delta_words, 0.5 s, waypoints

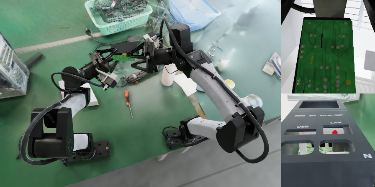R -18 527 431, -97 25 5, 26 96 6, 65. L -80 540 470, 83 -25 50, 24 97 8, 41. Camera 865, 2 88 48, 100 -2 0

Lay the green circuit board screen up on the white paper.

R up 1 away 1 tipaway 0 close 8 L down 1 tipnear 1 close 13
